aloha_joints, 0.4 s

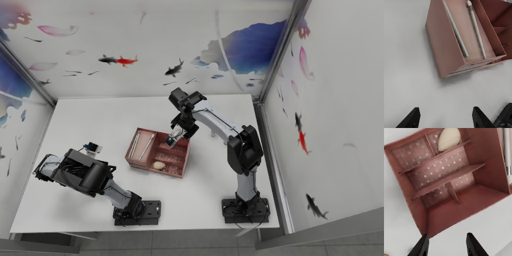R joints 38 106 96 -70 -12 -103, 280 40 159, 0 28 -96, 60 77 22, 44. L joints 69 96 57 -85 40 104, 161 347 113, 46 -61 -64, -50 -78 38, 60. Camera -191 -20 990, 52 1 -85, -2 -100 -2
[1.211, 1.669, 1.003, -1.476, 0.705, 1.824, 0.63, 0.669, 1.856, 1.681, -1.223, -0.215, -1.806, 0.47]

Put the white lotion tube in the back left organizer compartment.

[1.211, 1.669, 1.003, -1.476, 0.705, 1.824, 0.64, 0.485, 1.864, 1.790, -1.409, -0.316, -1.789, 0.42]
